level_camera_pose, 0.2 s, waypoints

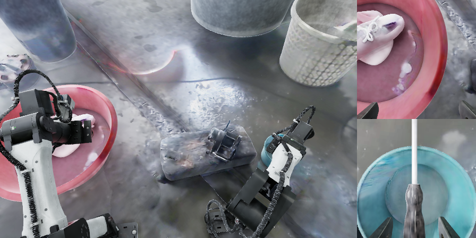R 391 789 355, 32 88 36, 74 1 -67, 52. L -350 591 335, -5 89 46, 100 0 9, 94. Camera 907, -2 84 55, 100 3 0
R598697339532588536574501433052 L413648334495589546600500509094

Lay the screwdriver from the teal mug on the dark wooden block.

R598697339532587536574501433052
